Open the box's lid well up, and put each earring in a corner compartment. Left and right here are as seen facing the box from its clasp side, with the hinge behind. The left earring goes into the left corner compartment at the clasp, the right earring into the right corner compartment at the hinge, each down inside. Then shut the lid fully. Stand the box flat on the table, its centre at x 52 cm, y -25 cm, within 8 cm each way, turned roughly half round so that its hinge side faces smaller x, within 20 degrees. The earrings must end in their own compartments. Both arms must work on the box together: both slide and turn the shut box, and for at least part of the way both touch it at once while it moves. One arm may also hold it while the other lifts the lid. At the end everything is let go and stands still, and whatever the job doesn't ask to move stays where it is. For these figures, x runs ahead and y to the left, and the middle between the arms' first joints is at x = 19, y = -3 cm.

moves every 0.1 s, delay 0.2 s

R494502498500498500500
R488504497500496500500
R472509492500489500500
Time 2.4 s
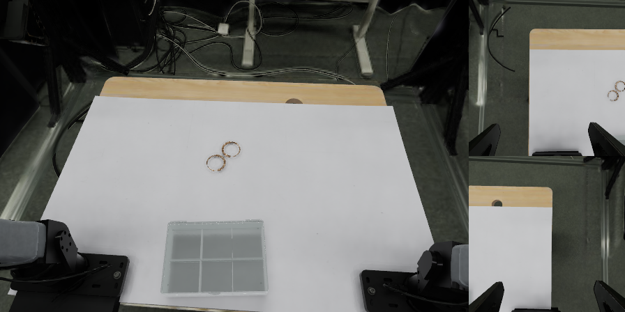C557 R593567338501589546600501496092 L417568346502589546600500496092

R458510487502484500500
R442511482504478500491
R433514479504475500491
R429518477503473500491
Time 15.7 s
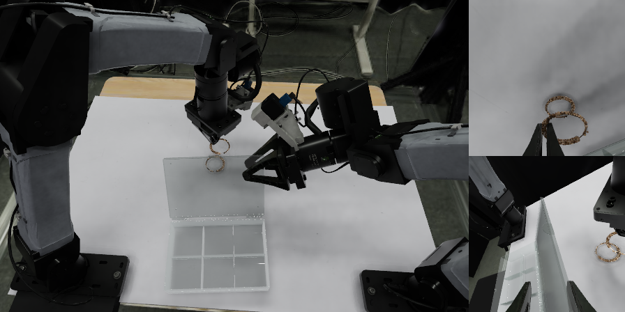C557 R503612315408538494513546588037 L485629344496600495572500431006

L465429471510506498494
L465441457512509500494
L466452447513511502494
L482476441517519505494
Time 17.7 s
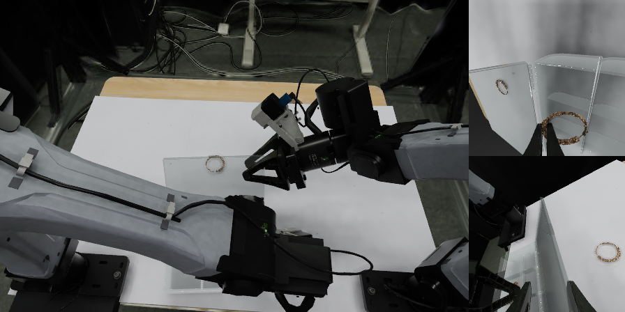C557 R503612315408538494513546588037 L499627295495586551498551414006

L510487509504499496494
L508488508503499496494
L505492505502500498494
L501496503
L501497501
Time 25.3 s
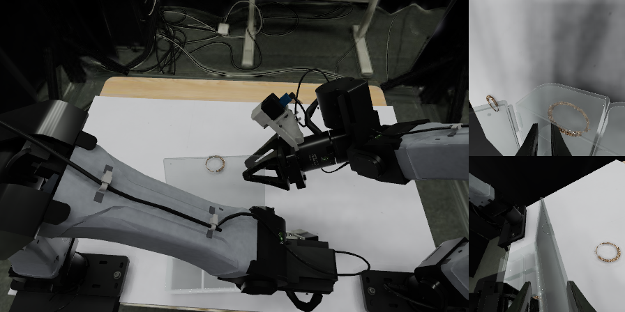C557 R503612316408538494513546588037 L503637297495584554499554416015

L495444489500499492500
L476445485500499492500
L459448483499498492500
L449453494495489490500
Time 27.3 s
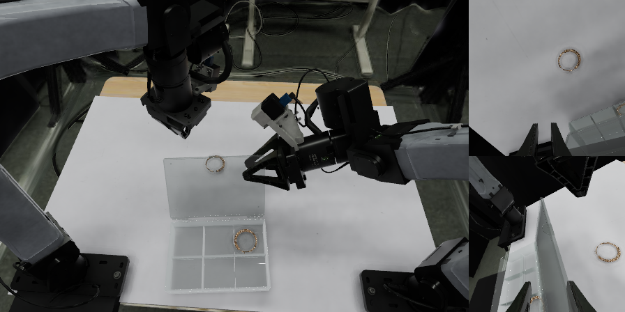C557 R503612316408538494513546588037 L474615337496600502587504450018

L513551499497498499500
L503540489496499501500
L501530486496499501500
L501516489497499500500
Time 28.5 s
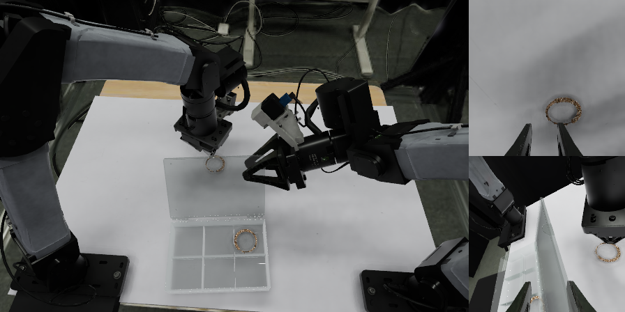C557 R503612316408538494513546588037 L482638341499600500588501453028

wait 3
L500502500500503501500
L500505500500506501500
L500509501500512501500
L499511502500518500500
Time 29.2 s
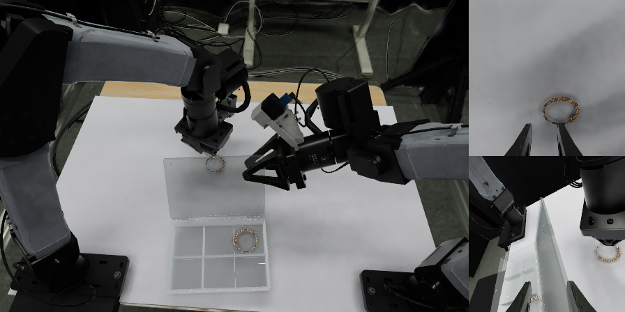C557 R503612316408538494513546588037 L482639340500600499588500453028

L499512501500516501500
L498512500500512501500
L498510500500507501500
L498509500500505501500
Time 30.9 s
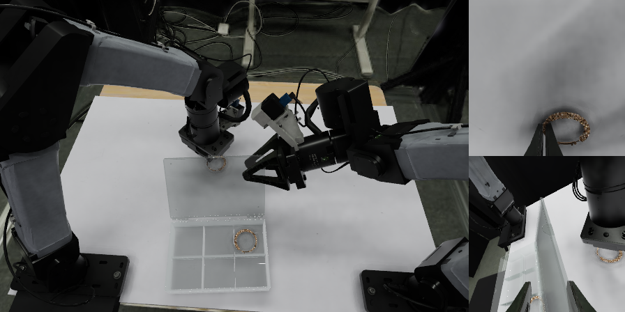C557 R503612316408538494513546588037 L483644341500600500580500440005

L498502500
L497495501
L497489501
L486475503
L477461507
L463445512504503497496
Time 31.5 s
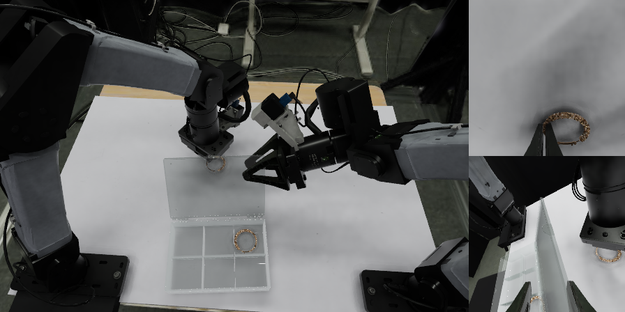C557 R503612316408538494513546588037 L482644340498600498580500440005

L452434516507503495496
L446434501508505496496
L444440484507507499496
L447448465506509501496
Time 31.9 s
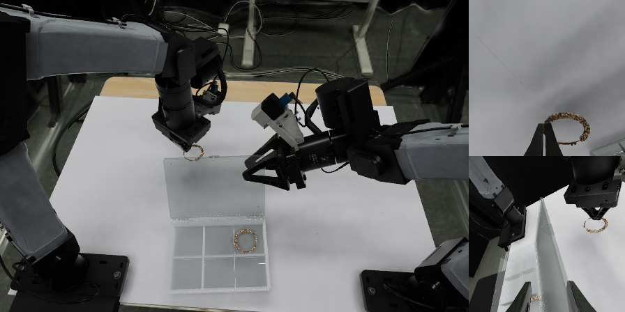C557 R503612316408538494513546588037 L469631340498600497580500440005

L450452459507510501496
L462462448511514503496
L473470442514519505496
L496488441517524508496
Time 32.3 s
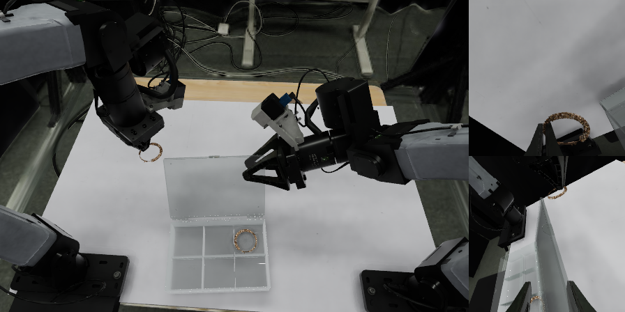C557 R503612316408538494513546588037 L453614327499600500575501434005

L514503447520526509496
L525515454521523510496
L529519463523519509496
L534518469524516506496
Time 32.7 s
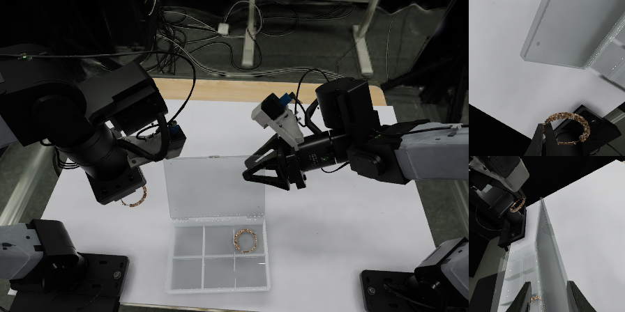C557 R503612316408538494513546588037 L455612305495599516546516413005

L536519471525515505496
L536516474524514503496
L535514476522514501496
L529506485517510498496
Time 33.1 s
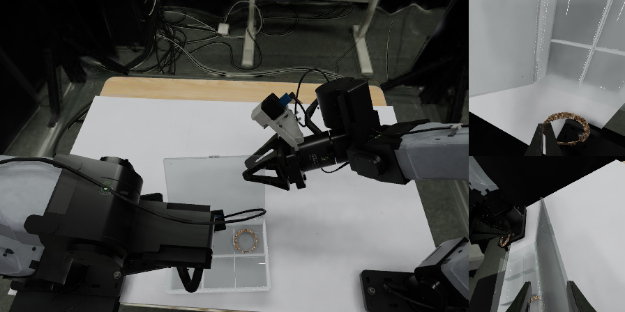C557 R503612316408538494513546588037 L467621289492593537514537408005

L527498491513507495496
L521491498508502493496
L517489501505501493496
L513489503504500493496
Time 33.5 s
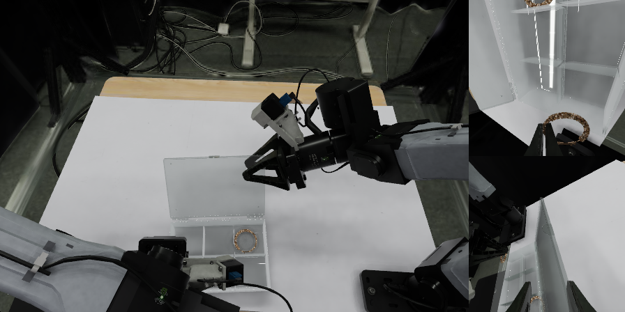C557 R503612316408538494513546588037 L473627283492586551498551414005

L513489502503500493496
L512490502503500493496
L512490502502500494496
L509491502502500495496
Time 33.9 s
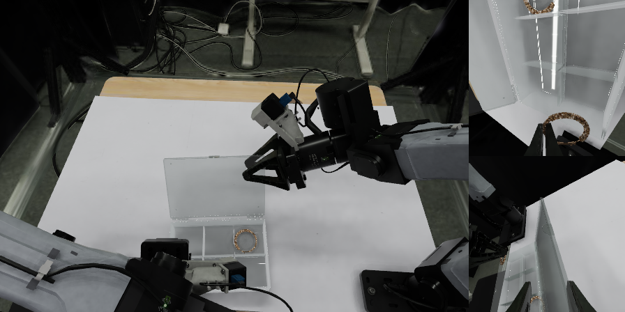C557 R503612316408538494513546588037 L474627283494585553498553415005

L506494501501500496496
L503496501
L501497500
L501498500
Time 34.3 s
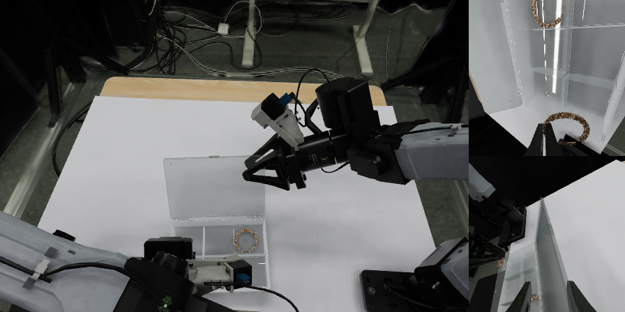C557 R503612316408538494513546588037 L476625283497584555500555416005

hold
hold
hold
hold
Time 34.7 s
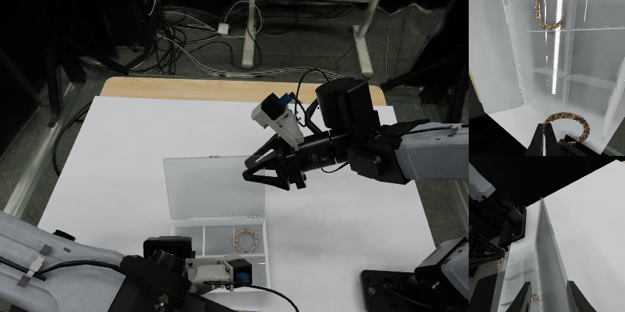C557 R503612316408538494513546588037 L476624283498584555501555416005

L502503498
L504507497500499501496
L502514497
L500522498
L494525499501499504496
L486526500501500506496
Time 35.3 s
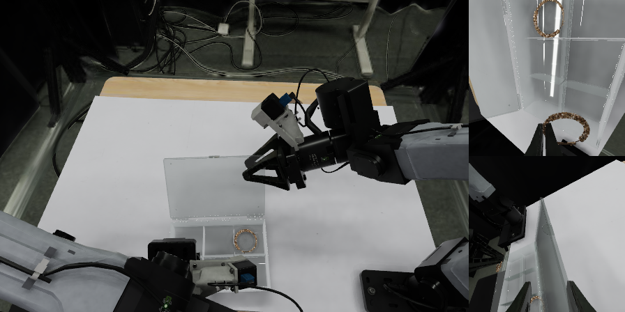C557 R503612316408538494513546588037 L479626282501584554504554416005

L482526500502500507496
L482525500501500506496
L483523501501499506496
L484521502501499507496
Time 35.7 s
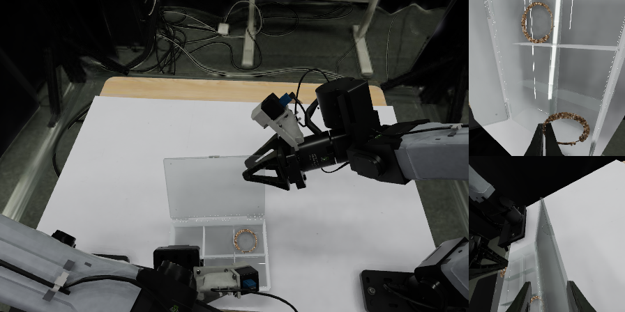C557 R503612316408538494513546588037 L480631281502585553505553415005

L485517502501499507496
L485514502501500507496
L486512502501500506496
L487511502501500506496
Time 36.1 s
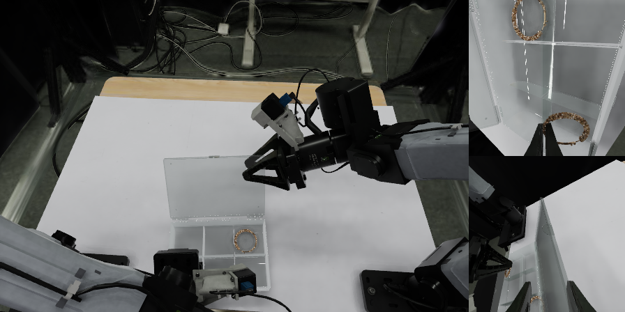C557 R503612316408538494513546588037 L479634281502584554505554416005

L487510502501500507496
L486510502501500507496
L489508501501500505496
L493505500500500503496
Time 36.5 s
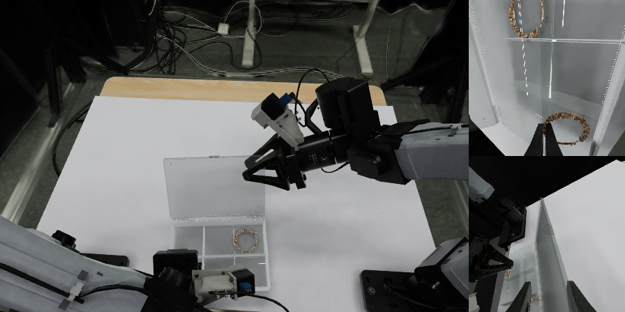C557 R503612316408538494513546588037 L478635281501584554504554416005

L496503500
L498501500
hold
hold
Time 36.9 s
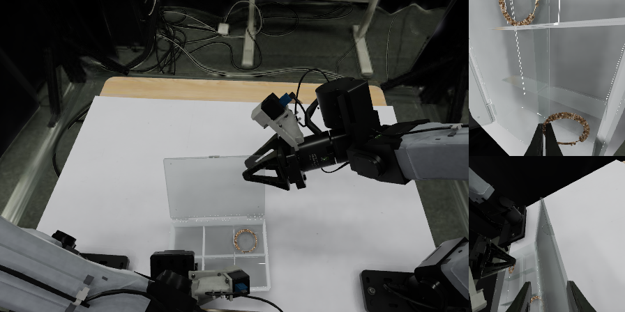C557 R503612316408538494513546588037 L476637282498584555502555416005

hold
L500500500500500500514
L500500500500500500510
L500500500500500500507
hold
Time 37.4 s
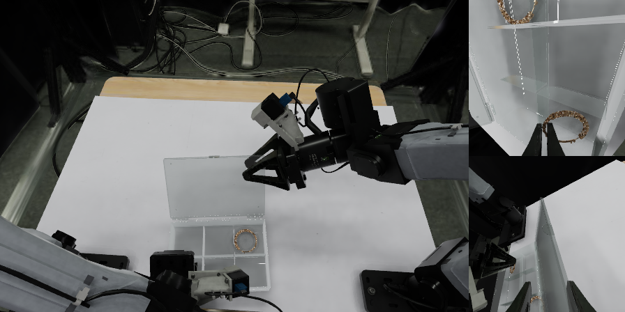C557 R503612316408538494513546588037 L476637282498584554502554416011

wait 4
L500494499
L500488498
L501473496
L505460492499500497500
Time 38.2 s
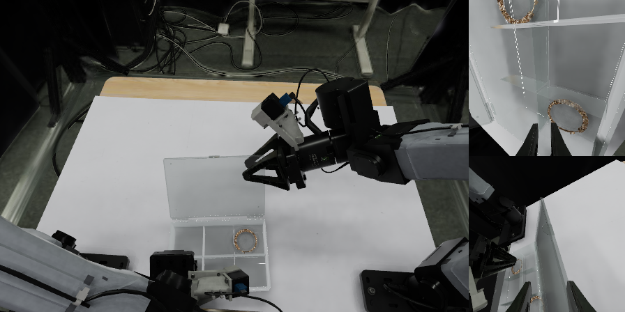C557 R503612316408538494513546588037 L475637282497584555501555416015

L503453497492497491500
L496453504485495487500
L480461520476492485494
L470469532470491484494
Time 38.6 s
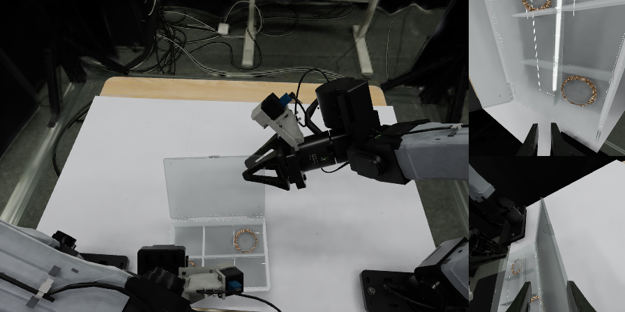C557 R503612316408538494513546588037 L472626282495584553502554416015

L458478537467494486500
L455483534465499487500
L461486526466505487500
L470486520468511484500
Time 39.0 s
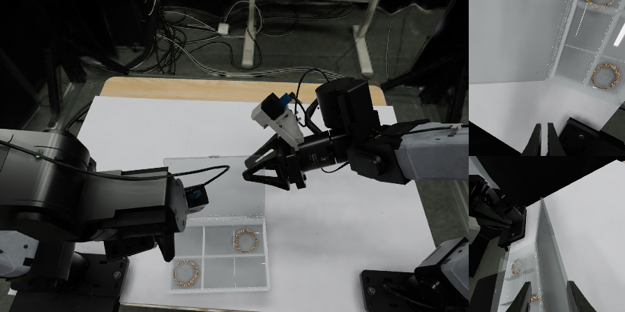C557 R503612316408538494513546588037 L461615296505596527534524409008

L490483512477516482491
L502482511487518481491
L509485505495516485500
L509487503500512489500
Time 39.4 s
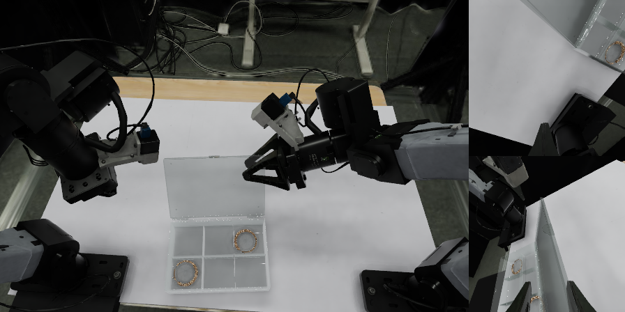C557 R503612316408538494513546588037 L446614304512599494544490411000

L509489502502508492500
L506490503502504494500
L505490503502502495500
L505490503502502495500
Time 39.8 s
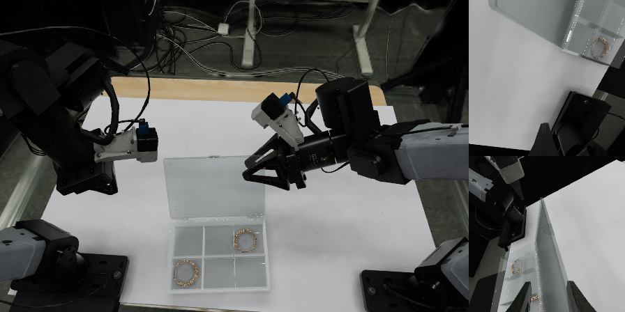C557 R503612316408538494513546588037 L447613304518598488533483407000

L504493503502502496500
L502496501501501497500
L501497500
L501498500
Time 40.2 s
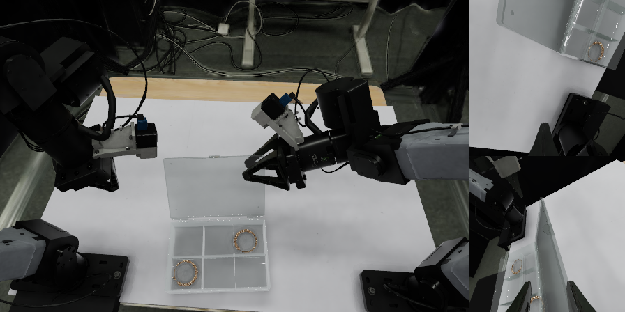C557 R503612316408538494513546588037 L448611305521597489531483406000

hold
hold
hold
hold
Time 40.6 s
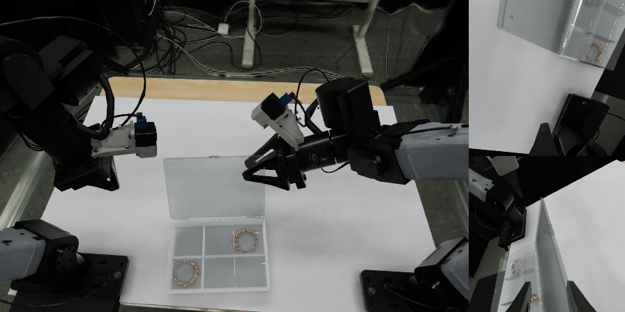C557 R503612316408538494513546588037 L449611305523597489530482406000

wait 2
R500500499502503499500
R501499497503507499500
R502499493507518498500
R504503486509527495500
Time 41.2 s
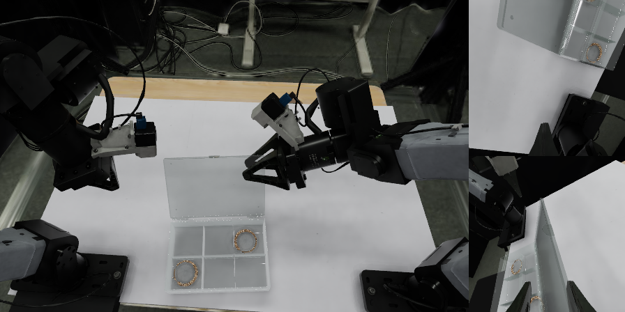C557 R503611316408538495514545588037 L449610305523597489530482406000

R506506482513532491500
R509506487517535488500
R512508489524527484500
R515509491530518481500
